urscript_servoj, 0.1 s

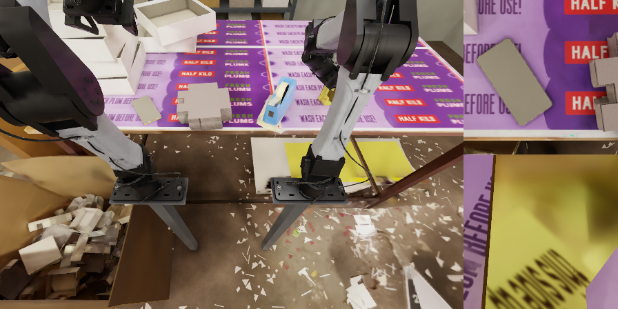R joints -4 105 67 -25 46 54, 394 -383 113, 26 -74 -62, -94 -33 0, 67. L joints 13 77 99 -83 5 11, 277 276 327, 50 2 -87, 0 -100 -2, 92. Camera -244 -1 557, 57 -1 -82, 0 -100 1
servoj([-0.0775, 1.8367, 1.1700, -0.4361, 0.7947, 0.9474]) # right
rq_move(70) # right
servoj([0.2278, 1.3355, 1.7202, -1.4452, 0.0957, 0.1999]) # left
rq_move(0) # left

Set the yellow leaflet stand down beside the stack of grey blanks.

servoj([-0.0932, 1.8602, 1.1667, -0.4129, 0.7563, 0.9244]) # right
rq_move(72) # right
